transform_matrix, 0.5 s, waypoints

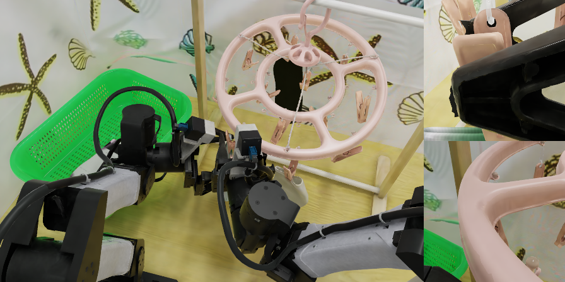R 228 76 235, 93 35 10, 36 -93 -3, 40. L 233 83 172, 32 -94 -9, -94 -31 -11, 85. Camera -222 12 780, 62 14 -77, 24 -97 1
right matrix: -0.080 0.358 0.930 0.228 -0.062 -0.933 0.354 0.076 0.995 -0.029 0.097 0.235; gripper: 0.040
left matrix: -0.079 -0.944 0.321 0.233 -0.119 -0.310 -0.943 0.083 0.990 -0.112 -0.088 0.172; gripper: 0.085

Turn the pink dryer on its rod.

right matrix: -0.079 0.473 0.878 0.164 -0.052 -0.881 0.470 0.046 0.996 -0.009 0.094 0.227; gripper: 0.042
left matrix: 0.030 -0.876 0.481 0.222 -0.144 -0.480 -0.865 0.108 0.989 -0.043 -0.141 0.179; gripper: 0.092
